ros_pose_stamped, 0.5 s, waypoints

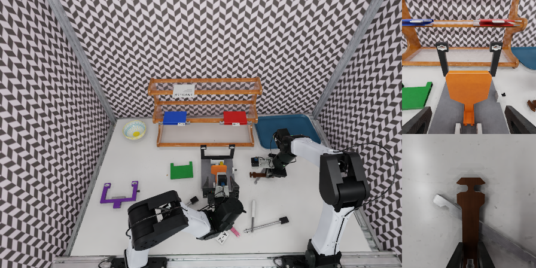R 355 -224 19, 0 25 -97, 100 -6 -1, 17. L 289 4 107, 99 1 -16, 1 -100 0, 89. Camera -104 64 875, 64 1 -77, -1 -100 -2
right_pose: {position: {x: 0.3554, y: -0.2240, z: 0.0192}, orientation: {x: -0.724, y: -0.678, z: -0.086, w: 0.090}}
right_gripper: {position: 0.0175}
left_pose: {position: {x: 0.2887, y: 0.0038, z: 0.1070}, orientation: {x: -0.762, y: -0.002, z: -0.647, w: 0.003}}
left_gripper: {position: 0.0893}

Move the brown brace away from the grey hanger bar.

right_pose: {position: {x: 0.3423, y: -0.2617, z: 0.0568}, orientation: {x: -0.753, y: -0.645, z: -0.102, w: 0.076}}
right_gripper: {position: 0.0000}
left_pose: {position: {x: 0.2887, y: 0.0039, z: 0.1068}, orientation: {x: -0.762, y: -0.002, z: -0.647, w: 0.004}}
left_gripper: {position: 0.0897}
